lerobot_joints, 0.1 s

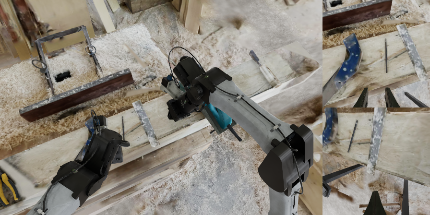R joints 31 122 111 -64 -24 5, 368 -10 131, -1 47 -88, 47 -78 -42, 0. L joints -32 69 44 -32 -21 -30, 287 201 127, 64 3 -77, 7 -100 2, 27. Camera 64 43 806, 45 -3 -89, -7 -100 0
{"right_j1.pos": 30.7, "right_j2.pos": 122.4, "right_j3.pos": 110.9, "right_j4.pos": -64.2, "right_j5.pos": -24.1, "right_j6.pos": 5.5, "right_grip.pos": 0, "left_j1.pos": -32.5, "left_j2.pos": 68.8, "left_j3.pos": 44.4, "left_j4.pos": -31.6, "left_j5.pos": -21.5, "left_j6.pos": -29.9, "left_grip.pos": 29}

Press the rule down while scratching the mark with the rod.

{"right_j1.pos": 30.7, "right_j2.pos": 122.4, "right_j3.pos": 110.9, "right_j4.pos": -64.2, "right_j5.pos": -24.1, "right_j6.pos": 5.5, "right_grip.pos": 0, "left_j1.pos": -32.9, "left_j2.pos": 68.2, "left_j3.pos": 44.2, "left_j4.pos": -31.4, "left_j5.pos": -21.7, "left_j6.pos": -30.4, "left_grip.pos": 30}
